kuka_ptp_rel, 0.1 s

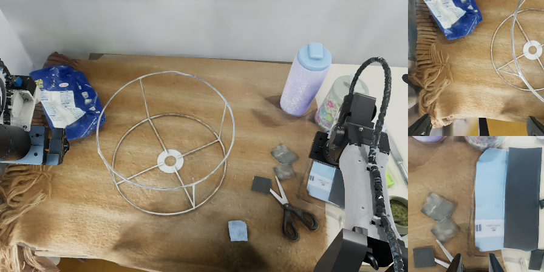R joints -12 98 81 -49 1 3, 394 -321 146, 38 -10 -92, -27 -96 -1, 27. L joints 14 77 97 -84 6 10, 273 280 306, 45 1 -89, 3 -100 1, 93. Camera -5 -43 880, 50 3 -87, 9 -100 2

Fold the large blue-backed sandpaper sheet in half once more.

R: PTP_REL {A1 -0.07, A2 0.66, A3 0.11, A4 0.44, A5 -0.09, A6 0.22}
R: GRIP(25.8)
